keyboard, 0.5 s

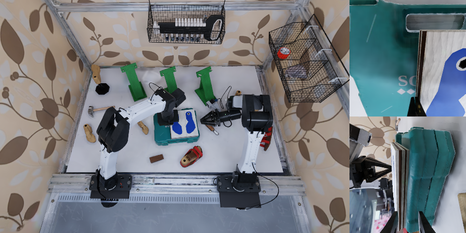R 130 881 433, -96 24 -11, 23 97 9, 26. L -52 864 410, 0 100 0, 99 0 11, 2. Camera 947, -2 88 47, 100 2 0

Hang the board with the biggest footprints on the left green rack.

R> x1 L> d1 x1
